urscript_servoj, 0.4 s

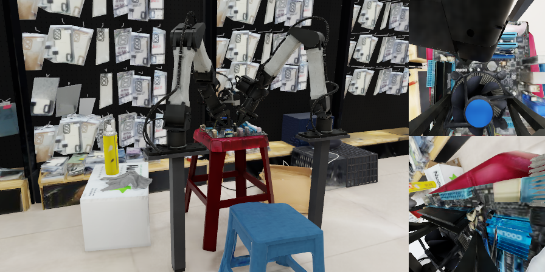R joints 36 101 47 -11 -16 60, 268 -58 465, 17 47 -87, -30 -81 -50, 0. L joints -39 108 64 -30 25 55, 252 14 487, -7 -49 -87, -99 13 0, 94. Camera -1019 617 784, 90 -36 -25, -37 -93 1
servoj([0.6266, 1.7554, 0.8279, -0.1985, -0.2854, 1.0405]) # right
rq_move(255) # right
servoj([-0.6773, 1.8774, 1.1155, -0.5229, 0.4366, 0.9539]) # left
rq_move(0) # left

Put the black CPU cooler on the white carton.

servoj([0.6228, 1.7954, 0.8075, -0.2279, -0.2563, 1.0378]) # right
servoj([-0.6772, 1.8805, 1.1141, -0.5225, 0.4369, 0.9582]) # left
rq_move(10) # left
